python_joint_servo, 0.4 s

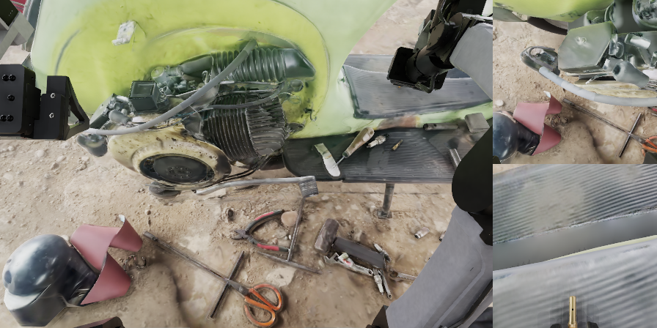R joints -16 121 105 -35 3 3, 538 -368 345, 59 -22 -78, -34 -94 0, 17. L joints 14 76 98 -85 7 11, 268 257 506, 45 0 -89, 1 -100 0, 92. Camera 55 0 755, 52 0 -86, 0 -100 0
right.servo_j([-0.272, 2.105, 1.829, -0.607, 0.054, 0.046])
right.gripper.move(0.017)
left.servo_j([0.237, 1.324, 1.711, -1.485, 0.118, 0.199])
left.gripper.move(0.092)

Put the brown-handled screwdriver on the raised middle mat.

right.servo_j([-0.252, 1.798, 1.578, -0.639, 0.060, 0.187])
right.gripper.move(0.043)
